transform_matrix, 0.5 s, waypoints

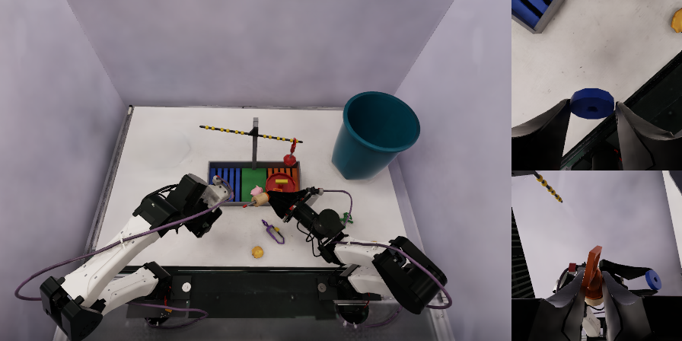R 242 -48 205, 70 71 6, -22 30 -93, 15. L 171 160 157, 31 -36 -88, -73 -68 2, 46. Camera -116 20 987, 49 -2 -87, 0 -100 2
right matrix: 0.675 -0.224 0.703 0.242 -0.638 0.300 0.709 -0.048 -0.369 -0.927 0.060 0.205; gripper: 0.015
left matrix: 0.608 -0.729 0.314 0.171 -0.634 -0.684 -0.361 0.160 0.478 0.021 -0.878 0.157; gripper: 0.046

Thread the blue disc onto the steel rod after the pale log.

right matrix: 0.676 -0.222 0.702 0.242 -0.638 0.302 0.709 -0.048 -0.369 -0.927 0.062 0.205; gripper: 0.000
left matrix: 0.497 -0.679 0.541 0.166 -0.107 -0.666 -0.738 0.087 0.861 0.309 -0.403 0.280; gripper: 0.000
